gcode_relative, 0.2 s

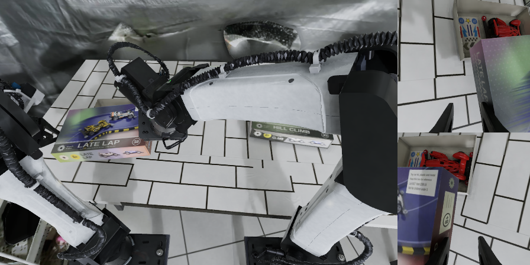R 251 118 122, 49 27 -83, 20 -96 -20, 34. L 240 393 105, 52 -31 -80, -12 -95 29, 33. Camera -107 3 549, 63 3 -77, 3 -100 -2

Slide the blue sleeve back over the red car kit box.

T1 G91 G1 X26.0 Y6.0 Z6.8 A0.4 B-1.3 C0.1 S34.4
T2 G91 G1 X26.3 Y1.6 Z2.7 A0.4 B-1.5 C-0.3 S33.7
